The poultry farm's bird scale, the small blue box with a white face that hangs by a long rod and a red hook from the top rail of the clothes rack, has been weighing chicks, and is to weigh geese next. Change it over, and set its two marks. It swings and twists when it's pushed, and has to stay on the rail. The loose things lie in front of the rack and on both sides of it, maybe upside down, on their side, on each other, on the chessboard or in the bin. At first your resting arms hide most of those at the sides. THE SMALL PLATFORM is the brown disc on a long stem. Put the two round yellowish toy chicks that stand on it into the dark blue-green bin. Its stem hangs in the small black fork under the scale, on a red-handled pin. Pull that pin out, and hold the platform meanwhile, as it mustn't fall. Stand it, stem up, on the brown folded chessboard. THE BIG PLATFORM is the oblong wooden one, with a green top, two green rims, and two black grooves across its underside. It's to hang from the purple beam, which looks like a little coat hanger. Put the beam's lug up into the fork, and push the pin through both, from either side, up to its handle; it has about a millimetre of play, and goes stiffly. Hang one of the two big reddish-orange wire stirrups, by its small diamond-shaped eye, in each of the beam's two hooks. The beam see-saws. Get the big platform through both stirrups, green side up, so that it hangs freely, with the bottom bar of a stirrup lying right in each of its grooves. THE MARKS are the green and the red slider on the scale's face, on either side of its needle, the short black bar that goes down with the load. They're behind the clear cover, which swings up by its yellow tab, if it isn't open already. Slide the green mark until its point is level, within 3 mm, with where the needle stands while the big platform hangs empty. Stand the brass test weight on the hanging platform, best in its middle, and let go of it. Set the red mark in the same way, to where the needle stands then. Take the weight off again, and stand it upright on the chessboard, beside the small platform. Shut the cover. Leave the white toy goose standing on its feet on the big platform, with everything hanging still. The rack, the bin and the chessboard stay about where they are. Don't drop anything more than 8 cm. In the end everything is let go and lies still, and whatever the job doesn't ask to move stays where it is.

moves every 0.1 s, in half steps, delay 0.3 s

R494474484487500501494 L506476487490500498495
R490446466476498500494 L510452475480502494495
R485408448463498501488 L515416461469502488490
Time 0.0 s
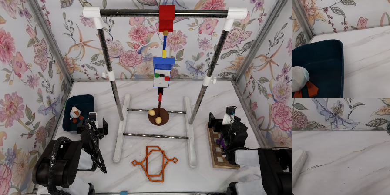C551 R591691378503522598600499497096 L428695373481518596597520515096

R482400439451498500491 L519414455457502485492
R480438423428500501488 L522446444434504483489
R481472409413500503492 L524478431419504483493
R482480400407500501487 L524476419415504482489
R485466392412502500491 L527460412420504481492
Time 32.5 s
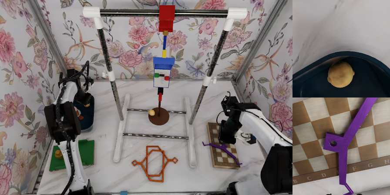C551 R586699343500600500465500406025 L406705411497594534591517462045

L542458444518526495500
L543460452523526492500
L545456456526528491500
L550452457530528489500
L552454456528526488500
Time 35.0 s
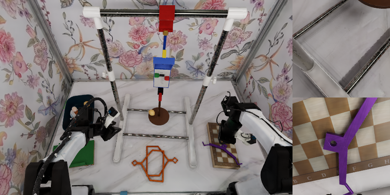C551 R586699343500600500465500406025 L463695361562562548563496423045

L579464533519502479500
L574468541518500481500
L545474536515496489500
L535468544517494490500
L530462548517492493500
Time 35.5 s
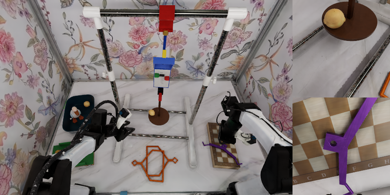C551 R586699343500600500465500406025 L479693361573551546557493418045

L533460550517494493500
L529460542516494494500
L521462539516494494500
L515464537515494496500
L515468535514494498500
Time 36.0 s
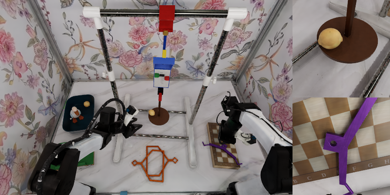C551 R586699343500600500465500406025 L488693366575546547556493418045

L513468534514496498500
L513468531514496498500
L513470531511496498500
L514470529511496498500
L510472524511496498500
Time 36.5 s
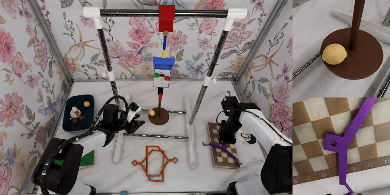C551 R586699343500600500465500406025 L491691370575543550557494418045

L506476519511496498500
L504478515511496498500
L502478514510496500500
L504480512508496499500
L501480513508496499500
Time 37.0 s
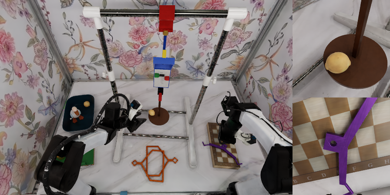C551 R586699343500600500465500406025 L493690372575542551558495418045

L502480511508498499500
L501482508506498499500
L501486506
L500492503
hold
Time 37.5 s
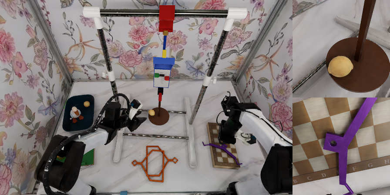C551 R586699343500600500465500406025 L493689373575541552559497419045

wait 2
L513506506
L524518514
L538530526500502500506
L540542530500500500506
L535538530
L528528527
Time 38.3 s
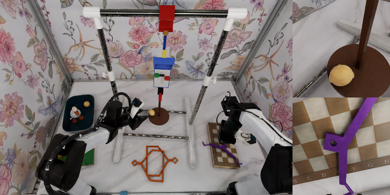C551 R586699343500600500465500406025 L496688375575539553558499419046

L523516526
L518514523
L514516515
L512518511
L512520511
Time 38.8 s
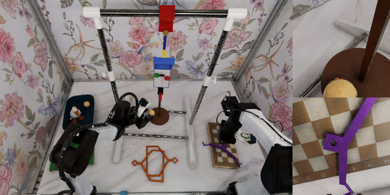C551 R586699343500600500465500406025 L502693380575539553558499419050

L512522511
L512524511
L510522510
L505518506
L502514504
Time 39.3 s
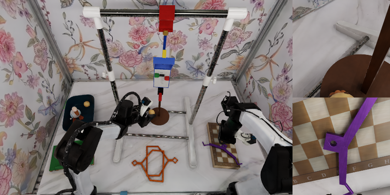C551 R586699343500600500465500406025 L505694382575539554558499419050

L500514503
L499516502
L500516500
L500514500
L500510500
L500506500
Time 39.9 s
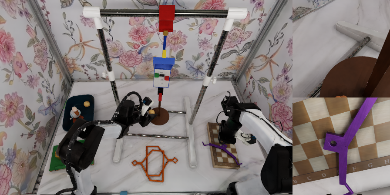C551 R586699343500600500465500406025 L506695383575539554559499419050

hold
hold
hold
hold
L498500499499500502469
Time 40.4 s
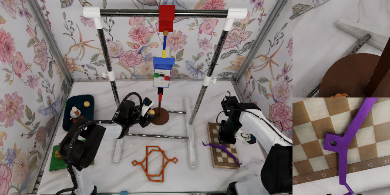C551 R586699343500600500465500406025 L506697383575540554559499419050

L498502499499500502469
L500500497499500502483
L498502499499500502493
L500500497500500500493
L498500499500500500493
hold
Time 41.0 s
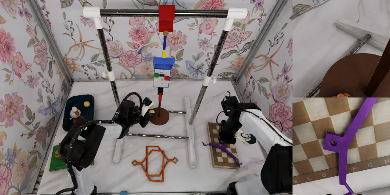C551 R586699343500600500465500406025 L506697384575540554559499419027

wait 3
L490484490
L480466484
L454446461
L433432442
L430444429498496499490
L442464426497492498490
L453488424493488500490
L450496429490482500490
L441492442491478503490
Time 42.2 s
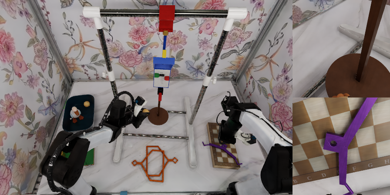C551 R586699343500600500465500406025 L497685376574537557561500421027

L433486449489474505490
L424488462487472508490
L416498471483470510490
L407510484481470513490
L406514488480470515490
